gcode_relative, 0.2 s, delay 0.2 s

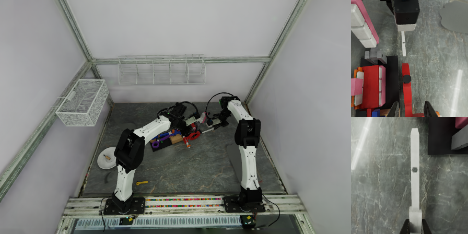R 463 -237 52, -11 29 -95, 92 39 1, 12. L 382 -55 147, 20 -64 -74, -95 -32 3, 29. Camera -114 58 871, 64 -2 -77, -2 -100 1

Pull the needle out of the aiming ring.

T1 G91 G1 X0.0 Y0.0 Z0.0 A0.0 B0.0 C0.0 S0.0
T2 G91 G1 X-0.1 Y0.7 Z0.0 A0.0 B0.2 C0.1 S30.1
